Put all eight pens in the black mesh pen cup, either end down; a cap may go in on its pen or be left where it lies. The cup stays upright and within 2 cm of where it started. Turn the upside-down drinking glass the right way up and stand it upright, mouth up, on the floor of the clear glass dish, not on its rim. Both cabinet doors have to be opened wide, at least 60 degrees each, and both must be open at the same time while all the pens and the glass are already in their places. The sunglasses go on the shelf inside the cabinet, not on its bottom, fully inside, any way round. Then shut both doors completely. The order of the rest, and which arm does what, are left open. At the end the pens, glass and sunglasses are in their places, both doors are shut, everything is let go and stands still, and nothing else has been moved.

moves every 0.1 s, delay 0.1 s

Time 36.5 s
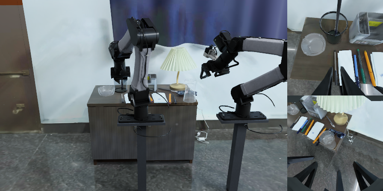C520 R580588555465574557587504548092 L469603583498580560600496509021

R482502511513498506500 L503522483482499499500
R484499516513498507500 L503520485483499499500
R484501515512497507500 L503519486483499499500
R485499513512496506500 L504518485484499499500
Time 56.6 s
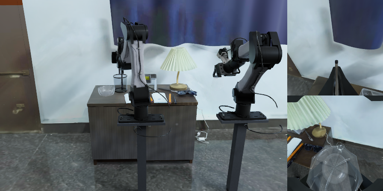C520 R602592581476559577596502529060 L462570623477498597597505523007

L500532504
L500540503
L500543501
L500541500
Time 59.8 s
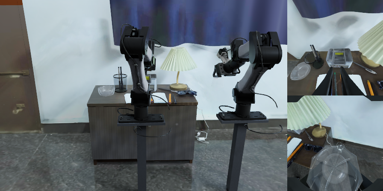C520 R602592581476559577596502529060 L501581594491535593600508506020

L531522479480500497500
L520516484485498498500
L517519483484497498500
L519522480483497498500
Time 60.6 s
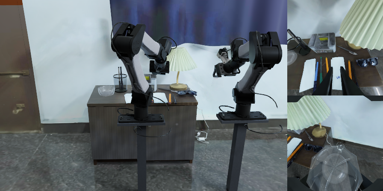C520 R602592581476559577596502529060 L521590583501560580600504496020

L522538476476497501500
L520539478476498501500
L517537480478498501500
L513536482478499500500
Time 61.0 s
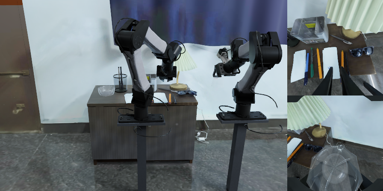C520 R602592581476559577596501529060 L530599577501574567600504494020

L510533485480500499500
L508530487481500499500
L506527488483500500500
L505524489485500500500
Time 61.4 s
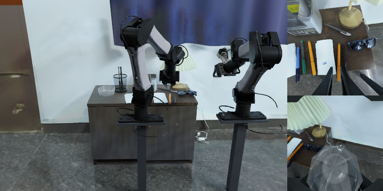C520 R602592581476559577596501529060 L534607574503583556600502492020

L503518490488500501500
L501517491488499501500
L500517492488499501500
L499518492488499501500
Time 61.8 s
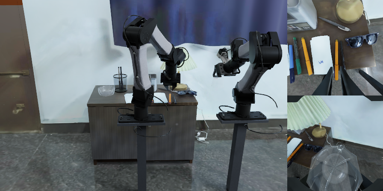C520 R602592581476559577596501529060 L536610573505586550599500490020

L498520491487499502500
L498519492488499502500
L497516492489499502500
L496513492491499502500
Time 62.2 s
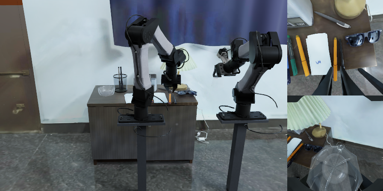C520 R602592581476559577596501529060 L536613573505589546599499489020

L496511493492499502500
L496510493492499503500
L496510493492499503500
L495510493492498503500
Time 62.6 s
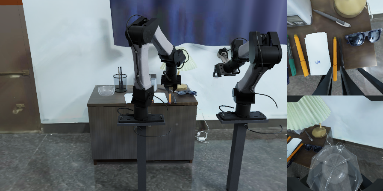C520 R602592581476559577596501529060 L536613573506589545599499489020

L495510493493499502500
L496507494495499502500
L498503496
hold
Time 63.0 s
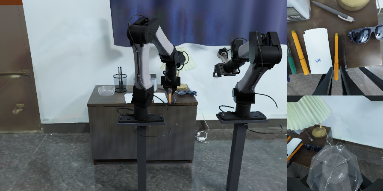C520 R602592581476559577596501529060 L535615571503592539599501490020

hold
hold
hold
L501502501
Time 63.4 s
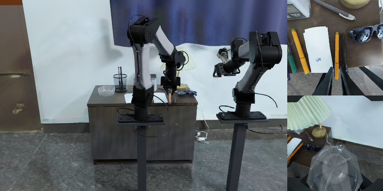C520 R602592581476559577596501529060 L535615571503592538600501491020

L501503501
L501506502
L502508503
L502508503502501499500
L502508504502502498500
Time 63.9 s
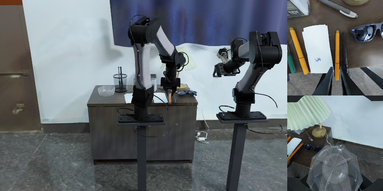C520 R602592581476559577596501529060 L535617571502593537600502491020

L502510504502502498500
L500512502
L499514500
L498515499
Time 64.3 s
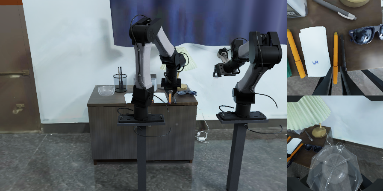C520 R602592581476559577596501529060 L536618572504592538600500491020

L497514499
L497514498
L497514499
L498512499
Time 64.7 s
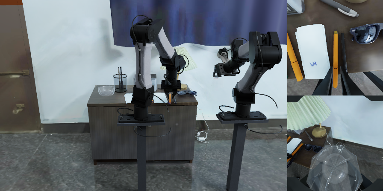C520 R602592581476559577596501529060 L536621572504593538600500491020

L497513499
L497513499
L497514498
L497515498
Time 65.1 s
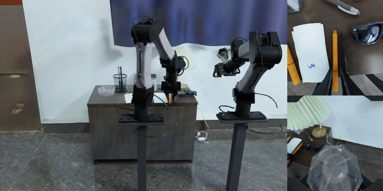C520 R602592581476559577596501529060 L536623572504592538600500491020

L497515498
L497515498
L496516496
L500500500500500500500
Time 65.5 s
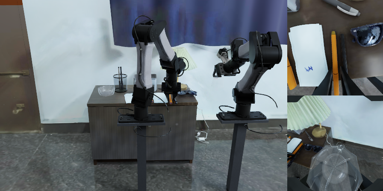C520 R602592581476559577596501529060 L537624573505592540600499491020

L500500500500500500500
hold
hold
hold
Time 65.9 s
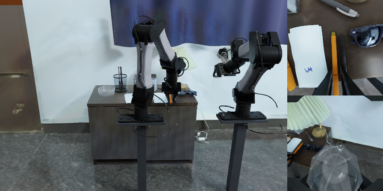C520 R602592581476559577596501529060 L537624574505591540600499491020

L500501500500500500488
L500501500500500500488
L500501500500500500493
L500500500500500500495
